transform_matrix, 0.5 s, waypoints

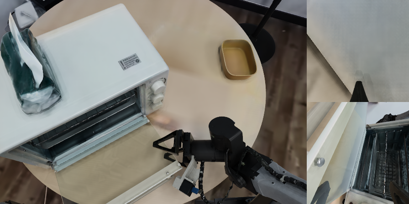R 175 -48 115, 11 92 -38, 19 35 92, 93. L 247 385 80, 48 -81 -35, -19 -48 86, 0. Camera 58 -3 730, 40 -4 -92, -5 -100 2
right matrix: -0.976 0.187 0.114 0.175 0.174 0.352 0.920 -0.048 0.132 0.917 -0.376 0.115; gripper: 0.093
left matrix: 0.858 -0.186 0.479 0.247 0.345 -0.482 -0.805 0.385 0.381 0.856 -0.350 0.080; gripper: 0.000

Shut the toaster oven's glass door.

right matrix: -0.983 0.139 0.124 0.181 0.162 0.305 0.938 -0.040 0.092 0.942 -0.322 0.146
left matrix: 0.862 -0.170 0.477 0.248 0.356 -0.468 -0.809 0.384 0.361 0.867 -0.343 0.078
